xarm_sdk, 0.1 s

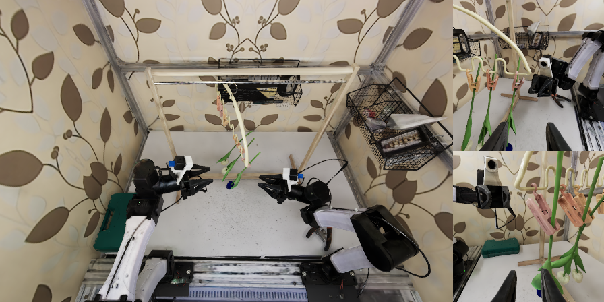R 256 -50 254, 23 95 20, 97 -23 0, 25. L 222 141 345, 28 -96 -3, -96 -27 -4, 42. Camera -131 76 900, 63 1 -77, 1 -100 0
right.set_servo_cartesian([255.6, -50.0, 253.6, -0.8, -78.3, -102.6])
right.set_gripper_position(230)
left.set_servo_cartesian([221.9, 140.7, 344.8, -123.5, -87.4, -130.5])
left.set_gripper_position(381)

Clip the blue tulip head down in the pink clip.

right.set_servo_cartesian([256.5, -51.0, 249.8, -3.5, -79.2, -100.5])
right.set_gripper_position(235)
left.set_servo_cartesian([222.1, 140.5, 344.7, -123.5, -87.4, -130.5])
left.set_gripper_position(384)
